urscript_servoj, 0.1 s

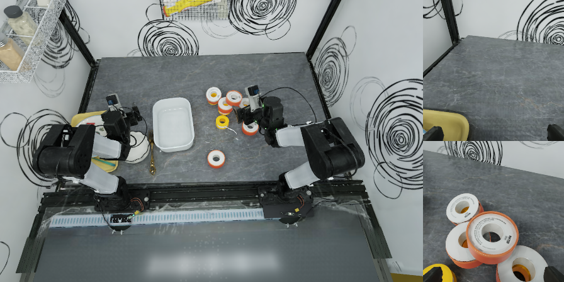R joints 14 82 21 40 -12 -3, 355 -172 109, 82 44 -36, 47 -88 -3, 90. L joints -4 88 12 61 -16 -6, 358 325 103, 94 22 -25, 24 -97 3, 90. Camera -191 -21 841, 46 -2 -89, -4 -100 0
servoj([0.2528, 1.4342, 0.3605, 0.6983, -0.2103, -0.0586]) # right
rq_move(0) # right
servoj([-0.0673, 1.5413, 0.2172, 1.0560, -0.2722, -0.0965]) # left
rq_move(0) # left

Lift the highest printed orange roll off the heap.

servoj([0.2656, 1.4545, 0.3673, 0.7163, -0.1805, -0.0328]) # right
servoj([-0.0841, 1.5002, 0.2361, 0.9682, -0.2913, -0.1245]) # left
